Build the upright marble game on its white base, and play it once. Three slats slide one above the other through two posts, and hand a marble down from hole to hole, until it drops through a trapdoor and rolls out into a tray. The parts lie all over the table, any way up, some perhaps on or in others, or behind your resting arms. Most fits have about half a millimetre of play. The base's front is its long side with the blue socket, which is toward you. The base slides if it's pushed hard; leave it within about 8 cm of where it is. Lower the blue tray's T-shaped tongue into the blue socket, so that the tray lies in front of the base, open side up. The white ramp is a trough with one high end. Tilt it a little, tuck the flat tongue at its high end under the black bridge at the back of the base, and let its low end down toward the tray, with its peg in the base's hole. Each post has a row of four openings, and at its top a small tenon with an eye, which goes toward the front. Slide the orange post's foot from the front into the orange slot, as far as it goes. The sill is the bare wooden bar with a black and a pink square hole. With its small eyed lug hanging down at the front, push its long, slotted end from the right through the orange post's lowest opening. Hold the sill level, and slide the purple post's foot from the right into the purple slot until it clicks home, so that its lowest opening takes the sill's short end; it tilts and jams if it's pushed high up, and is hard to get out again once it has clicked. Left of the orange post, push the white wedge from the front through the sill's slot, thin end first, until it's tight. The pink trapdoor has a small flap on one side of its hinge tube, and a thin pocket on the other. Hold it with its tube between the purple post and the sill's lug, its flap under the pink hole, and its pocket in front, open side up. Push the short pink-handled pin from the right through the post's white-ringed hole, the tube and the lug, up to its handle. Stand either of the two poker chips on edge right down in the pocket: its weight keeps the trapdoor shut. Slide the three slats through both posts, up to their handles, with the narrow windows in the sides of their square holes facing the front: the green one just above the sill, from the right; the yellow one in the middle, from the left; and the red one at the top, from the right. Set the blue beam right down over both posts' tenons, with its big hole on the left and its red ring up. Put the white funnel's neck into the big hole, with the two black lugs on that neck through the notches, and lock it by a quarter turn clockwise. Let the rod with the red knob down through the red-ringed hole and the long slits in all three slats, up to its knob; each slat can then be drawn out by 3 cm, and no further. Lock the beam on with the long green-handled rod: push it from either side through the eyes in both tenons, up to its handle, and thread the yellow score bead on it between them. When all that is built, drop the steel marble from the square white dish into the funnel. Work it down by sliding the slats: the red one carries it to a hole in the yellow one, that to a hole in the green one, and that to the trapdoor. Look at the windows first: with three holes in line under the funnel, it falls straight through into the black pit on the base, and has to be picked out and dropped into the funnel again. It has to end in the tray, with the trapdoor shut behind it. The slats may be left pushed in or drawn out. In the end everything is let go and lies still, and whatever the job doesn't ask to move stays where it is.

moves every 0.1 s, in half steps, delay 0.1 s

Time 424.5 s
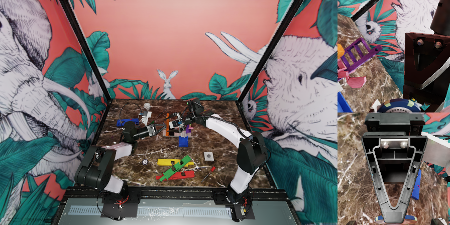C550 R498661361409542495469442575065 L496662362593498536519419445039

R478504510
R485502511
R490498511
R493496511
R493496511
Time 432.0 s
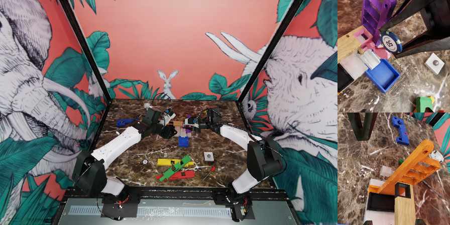C550 R525675372413543525504456590039 L509668357569565533563469429053

R511514496 L512502512509498527500
R507508496 L506502510508498521500
R503504498 L500500512505498513500
R503502498 L495500512505498509500
R503502498 L498496513503498505500
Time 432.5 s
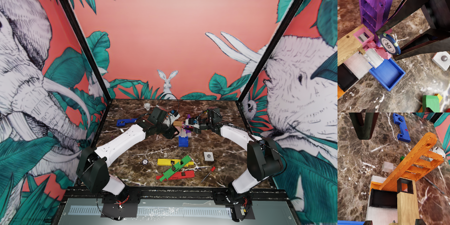C550 R526676372413544525504458590039 L512668357562571534565478427053

R503504498 L500494512
R503504498 L500494512
R503502498 L501494513
R503504498 L501492513
R503504498 L501492513
R502504496 L501492513
R502504496 L503492512
R502504496 L503492512
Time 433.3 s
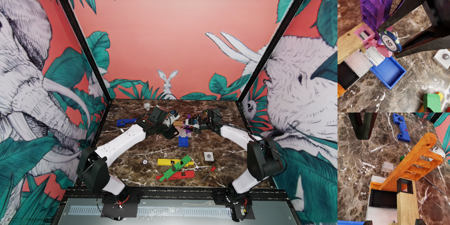C550 R526676372413544525505457590039 L511669357561572533565478427053

R503502498 L502494511
R503502498 L501496509
L501496509
L501494509
L500496507
L500496504
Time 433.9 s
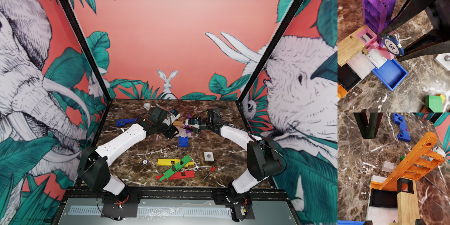C550 R527677372414544525505458590039 L512668358560572535566480427053

hold
hold
hold
hold
hold
hold
